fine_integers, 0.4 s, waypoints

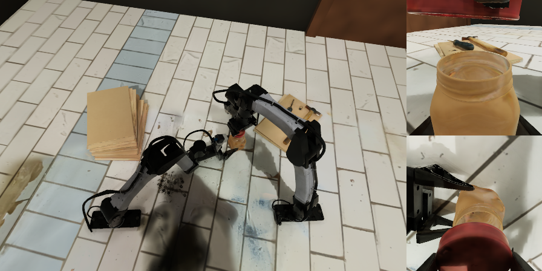R 335 -150 144, 3 2 -100, 53 -85 0, 63. L 328 -130 43, 35 -94 0, -94 -35 -1, 70. Camera -185 41 991, 51 -3 -86, -4 -100 1
33529,-14956,14424,-30100,-8608,-602,6286,32754,-13026,4329,14606,-10241,14708,7013

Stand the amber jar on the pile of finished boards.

33047,-15485,12757,-30260,-8660,130,2172,32751,-13025,4342,14627,-10251,14689,2972
